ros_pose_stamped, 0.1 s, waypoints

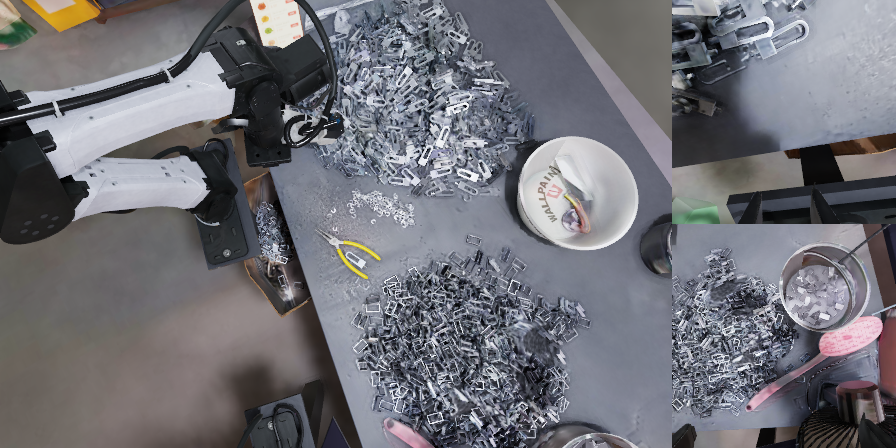R 279 -277 306, 44 1 -90, -1 -100 -1, 92. L 125 273 75, -2 -1 -100, -16 -99 1, 27. Camera 148 -6 750, 6 19 -98, 96 -30 0
right_pose: {position: {x: 0.2789, y: -0.2765, z: 0.3064}, orientation: {x: -0.974, y: 0.008, z: -0.228, w: 0.006}}
right_gripper: {position: 0.0918}
left_pose: {position: {x: 0.1247, y: 0.2729, z: 0.0747}, orientation: {x: 0.997, y: -0.079, z: -0.008, w: 0.005}}
left_gripper: {position: 0.0268}

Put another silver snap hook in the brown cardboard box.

right_pose: {position: {x: 0.2790, y: -0.2765, z: 0.3066}, orientation: {x: -0.974, y: 0.008, z: -0.228, w: 0.006}}
left_pose: {position: {x: 0.1542, y: 0.3684, z: 0.0747}, orientation: {x: 0.976, y: -0.219, z: 0.001, w: 0.002}}
left_gripper: {position: 0.0255}
